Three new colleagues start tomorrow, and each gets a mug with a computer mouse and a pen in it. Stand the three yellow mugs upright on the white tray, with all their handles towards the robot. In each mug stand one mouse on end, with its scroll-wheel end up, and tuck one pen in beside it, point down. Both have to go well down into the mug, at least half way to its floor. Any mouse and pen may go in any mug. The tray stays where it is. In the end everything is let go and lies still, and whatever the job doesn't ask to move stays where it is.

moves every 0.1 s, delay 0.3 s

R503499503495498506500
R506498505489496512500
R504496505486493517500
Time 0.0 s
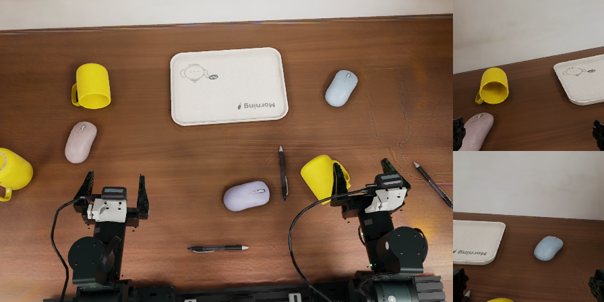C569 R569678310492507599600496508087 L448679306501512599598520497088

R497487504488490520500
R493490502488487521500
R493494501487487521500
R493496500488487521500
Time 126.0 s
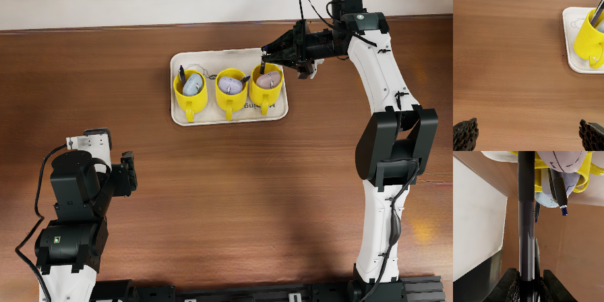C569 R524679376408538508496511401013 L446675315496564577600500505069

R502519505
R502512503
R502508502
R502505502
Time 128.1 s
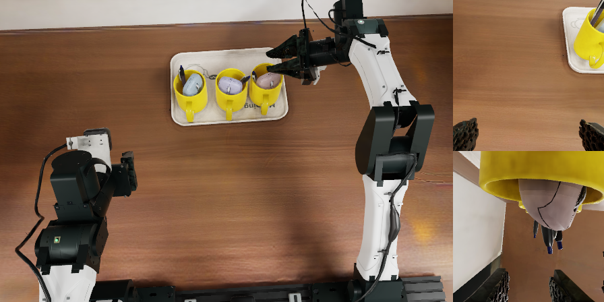C569 R530684376408538508496512401028 L446675315496564577600500505069

R508476482523495486500
R508476482524495485500
R509479483523495484500
R510484483522495483500
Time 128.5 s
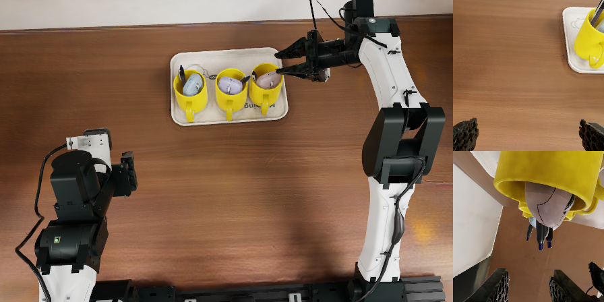C569 R533683373411545510504528404028 L446675315496564577600500505069

R510486484522496483500
R510487484522496483500
R510484483521496483500
R510482483521496483500
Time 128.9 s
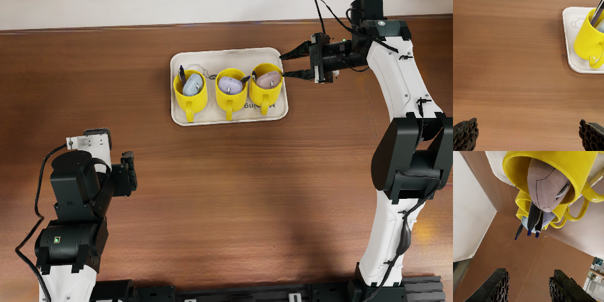C569 R536679368417554516513547413028 L446675315496564577600500505069

R510480482522495483500
R510480480522495483500
R507484485517497487500
R504489490510498491500
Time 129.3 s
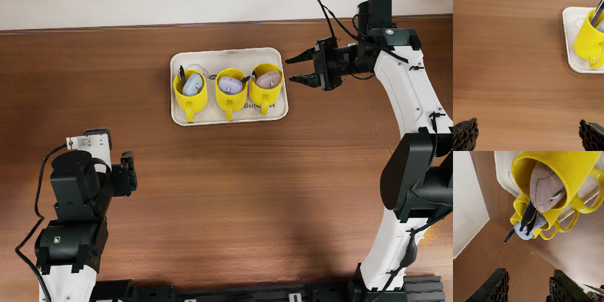C569 R539676364424561524524560424028 L446675315496564577600500505069

R501494493505499494500
R500497494503500495500
R500496493502500496500
R500495493502500497500
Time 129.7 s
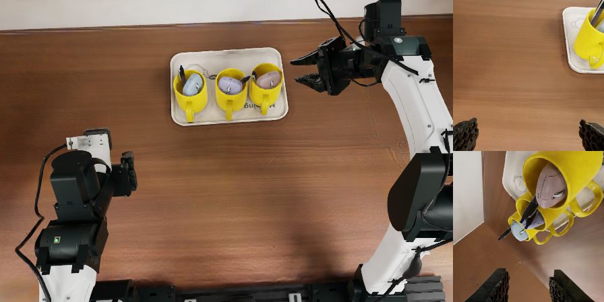C569 R540672362429564530532567433028 L446675315496564577600500505069

R500493495502500498500
R500493497
R499497498
hold
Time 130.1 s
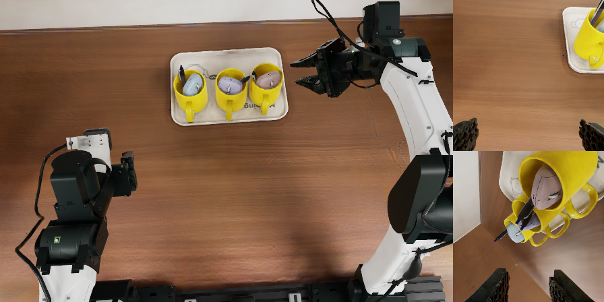C569 R540672361430565530534567434028 L446675315496564577600500505069

hold
hold
hold
hold
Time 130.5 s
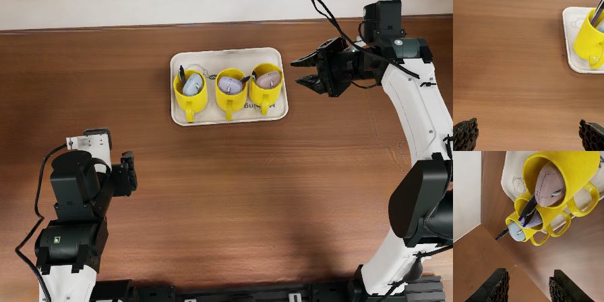C569 R540671360431565531534567434028 L446675315496564577600500505069

hold
hold
hold
hold
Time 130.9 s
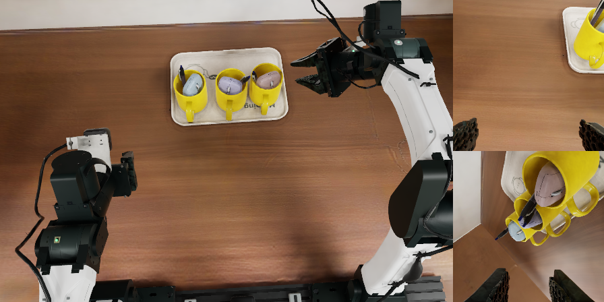C569 R540671360431565531534567434028 L445675315496564577600500505069

hold
hold
hold
hold
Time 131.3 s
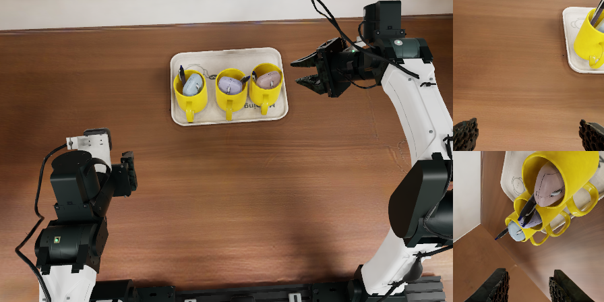C569 R540672360431565531534567434028 L445675315496564577600500505069

hold
hold
hold
hold
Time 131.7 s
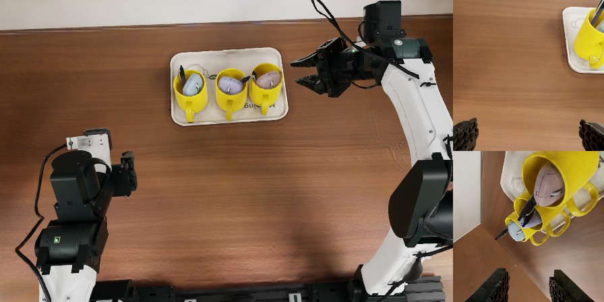C569 R540672360431565531534567434028 L446675315496564577600500505069

done
